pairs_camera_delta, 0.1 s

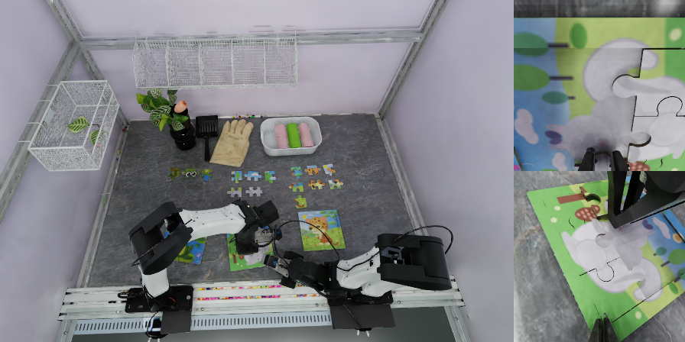R 51 301 935, -68 -2 73, 33 -90 29, 0. L -35 253 964, -1 54 84, 15 83 -54, 12. Camera 970, 0 -53 -85

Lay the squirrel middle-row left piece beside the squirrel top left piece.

R: position x=+1 y=+2 z=+1 rotation rx=-0.4 ry=+0.9 rz=-0.7 | L: position x=+1 y=-8 z=-10 rotation rx=+0.7 ry=+0.6 rz=-0.3 grip=-12
